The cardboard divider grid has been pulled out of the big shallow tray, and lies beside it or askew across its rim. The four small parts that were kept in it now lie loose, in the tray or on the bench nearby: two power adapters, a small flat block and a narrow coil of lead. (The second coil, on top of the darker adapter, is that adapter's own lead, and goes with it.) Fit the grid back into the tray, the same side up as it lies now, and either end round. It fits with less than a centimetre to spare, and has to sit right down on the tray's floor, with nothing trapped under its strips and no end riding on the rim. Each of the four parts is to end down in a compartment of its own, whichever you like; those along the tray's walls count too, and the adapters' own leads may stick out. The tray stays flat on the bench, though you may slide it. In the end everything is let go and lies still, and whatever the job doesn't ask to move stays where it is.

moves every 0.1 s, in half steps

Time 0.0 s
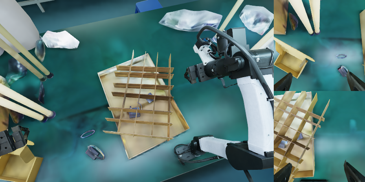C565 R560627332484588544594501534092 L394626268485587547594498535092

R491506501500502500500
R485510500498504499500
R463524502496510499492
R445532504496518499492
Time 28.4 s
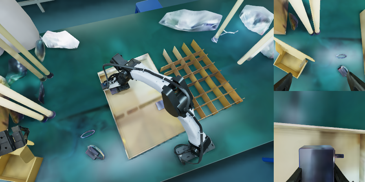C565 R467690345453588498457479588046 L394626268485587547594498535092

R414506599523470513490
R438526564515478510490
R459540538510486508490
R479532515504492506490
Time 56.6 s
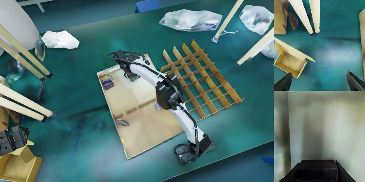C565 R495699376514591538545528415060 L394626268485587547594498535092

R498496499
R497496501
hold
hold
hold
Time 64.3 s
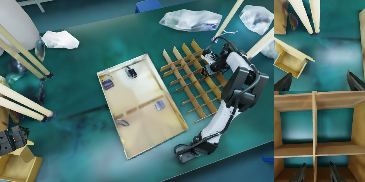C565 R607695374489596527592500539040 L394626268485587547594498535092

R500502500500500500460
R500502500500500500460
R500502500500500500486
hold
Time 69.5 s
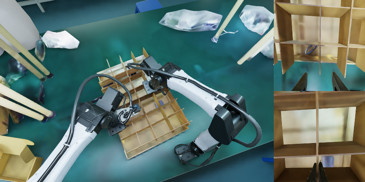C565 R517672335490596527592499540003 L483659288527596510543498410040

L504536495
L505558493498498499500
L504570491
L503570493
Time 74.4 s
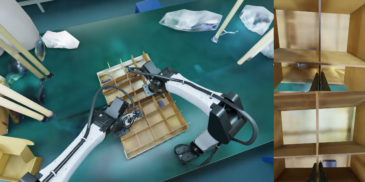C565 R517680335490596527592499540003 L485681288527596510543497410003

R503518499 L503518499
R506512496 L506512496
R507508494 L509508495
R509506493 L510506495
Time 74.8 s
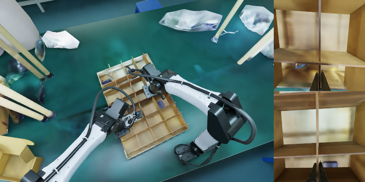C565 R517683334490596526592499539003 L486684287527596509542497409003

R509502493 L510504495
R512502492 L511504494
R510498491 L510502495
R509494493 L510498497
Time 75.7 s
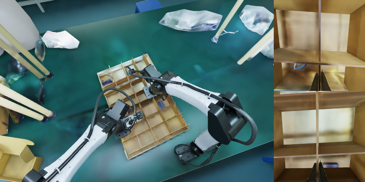C565 R518684334489596527592499540003 L487685287527596509543496410003

R506494496 L504496500
R501494496 L503496499
R501494498
R500494500
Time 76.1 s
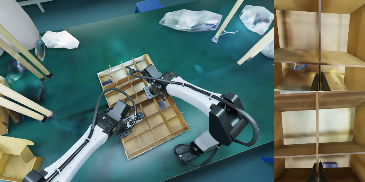C565 R519684334490596527592499540003 L487685287527596509543497410003

R498496499
R497496501
R497496501
R499496502
R497496501
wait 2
L497500503
hold
R500504504501502503498 L499506504503502503498
R500512504 L498514506
R502530505503502503498 L499532508
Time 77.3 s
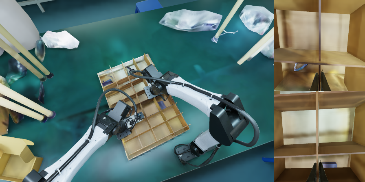C565 R519684334490596528592498540003 L488685287528596510543497410003

R501550503 L499550508504502506498
R502558501 L497556507
R503560499 L499554504
R501556498 L499548504
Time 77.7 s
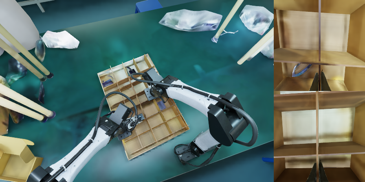C565 R519688334489594531592498539003 L488691287527595514543501410003

R499556497493500502498 L497544501495500502498
R501546498493500502498 L497536501495500502498
R501540496491500501498 L497528501495502502498
R499534497491500501498 L497522501495502502498
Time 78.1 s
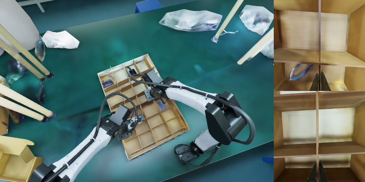C565 R519691334489594531592498539003 L488694288526595514543501410003

R499532497493500502498 L498520499495502502498
R499532497493500502498 L498520499495502502498
R499532497493500502498 L498520499495502502498
R501526498494502500498 L500516500
R501514498 L499510502
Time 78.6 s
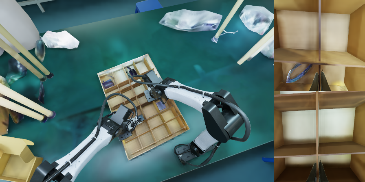C565 R519694334489595529592499540003 L488696287526596512543499410003

R500508500 L499506504
R500508500 L499506502
R500508500 L499506504
R501506498 L499504502
R501506498 L499504502
R501506498 L499504502
R501506498 L499504502
R501504498 L499504502
R501504498 L499506502
R501504498 L499504504
R501504498 L499504502
R501504498 L499504502
R501504498 L499504502
R501506498498500499536 L499504502501502503536
R501504498498500499536 L499504502501502503536
R505502498499502497521 L500500504502500501521
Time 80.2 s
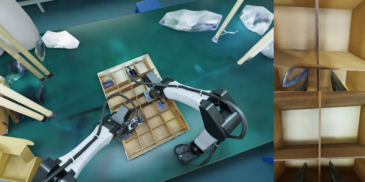C565 R518696334488596527592501540037 L488698286525596509542498409037

R506492502 L502486507
R507492503 L502486507
R506492502 L502486507
R498462510507500503500 L507460516509498495500
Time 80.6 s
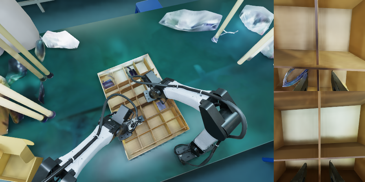C565 R519696334488596527592501539037 L488698286525596509541498409037

R491432518512500507500 L510434523514498492500
R489392517516500508500 L508400524514498491500
R486362518519500512500 L504376523516498491500
R497350507516502508500 L492368510511498494500
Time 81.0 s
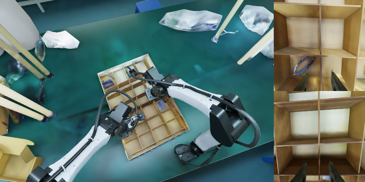C565 R520684332488596527592501539037 L488686287526596512541500409037

R511352494509504504500 L480372496505498498500
R556380494506518500500 L451386483500492500500
R593404504506534500500 L430396477500486500500
R630424514506548500511 L406414472503480497511
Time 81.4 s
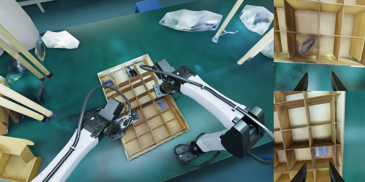C565 R536667328495597524597499524043 L477668282524597510547497412042

R639434523510554502511 L397424472507476494511
R637444524512554503525 L399450467506478496524
R633456518511550500520 L409478458499482497519
R616472511507544498527 L424496459496486499526
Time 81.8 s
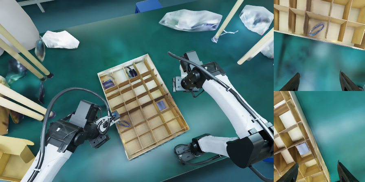C565 R556661331501596527600500497072 L462660278524596517557500418070

R605482507505538498518 L431500462494486498518
R574488503503526497514 L448502469496490499516
R554490500503516497507 L463502475497494497508
R526492499503506497500 L479504481
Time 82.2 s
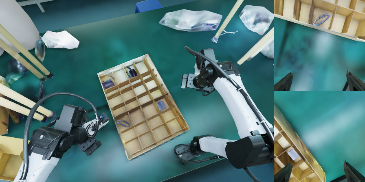C565 R568660332506596527598500480091 L454660275523596518562500422090

R513492499 L491506484
R505492498 L497506486
R505492498 L499506487
R505492498 L499506487
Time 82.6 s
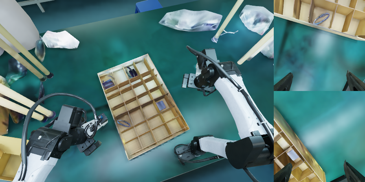C565 R569660332506596527598500479091 L453660275523596518562499422090

R504494500 L498506488
R503498499 L497504490
L498502495
hold
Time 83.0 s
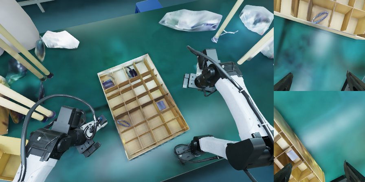C565 R570659332507596528598499480091 L453660273524596516562498422090

hold
hold
hold
hold
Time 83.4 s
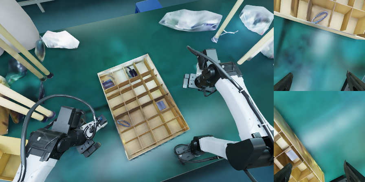C565 R570659332507596528598499480091 L453660273524596516562498422090

hold
hold
hold
hold
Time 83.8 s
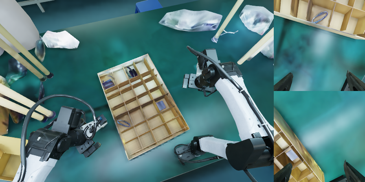C565 R570659332507596528598499480091 L453661273524596516562498422090

hold
hold
hold
hold
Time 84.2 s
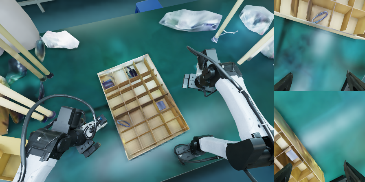C565 R570659332507596528598499480091 L453661273524596516562498422090

done
